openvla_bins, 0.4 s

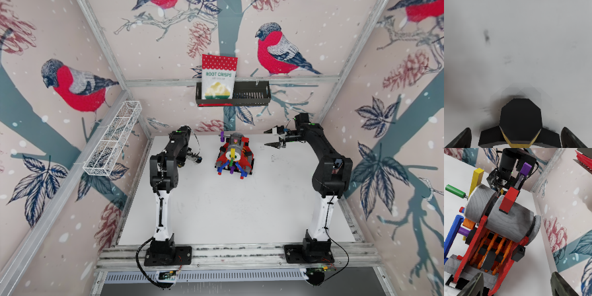R 229 -49 885, -93 8 35, 1 -97 24, 59. L -243 77 1047, -22 55 81, -25 77 -59, 78. Camera 897, -2 -64 -77

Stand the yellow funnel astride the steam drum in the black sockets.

128 128 128 128 128 128 164 127 132 133 127 128 128 216
